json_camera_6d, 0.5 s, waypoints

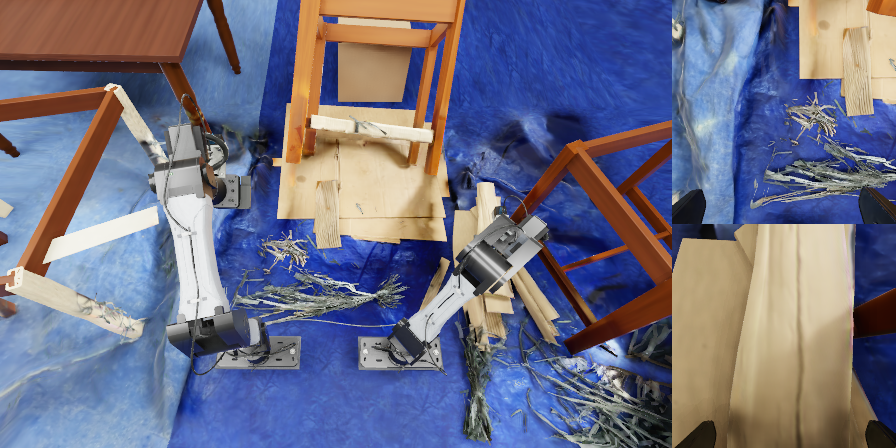R 476 62 1125, 15 -3 99, 99 -2 -15, 91. L -244 -63 818, 0 3 100, 100 0 0, 92. Camera 1079, 0 -49 -87
{"right": {"position": [0.476, 0.062, 1.125], "rotation": [-0.022, -0.999, -0.026, 0.988, -0.017, -0.154], "gripper": 0.091}, "left": {"position": [-0.244, -0.063, 0.818], "rotation": [-0.004, -1.000, 0.027, 1.000, -0.004, 0.004], "gripper": 0.092}}

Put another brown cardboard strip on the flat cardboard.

{"right": {"position": [0.479, 0.073, 1.142], "rotation": [-0.018, -1.000, -0.021, 0.988, -0.015, -0.154], "gripper": 0.091}, "left": {"position": [-0.244, -0.063, 0.818], "rotation": [-0.004, -1.000, 0.026, 1.000, -0.004, 0.004], "gripper": 0.092}}
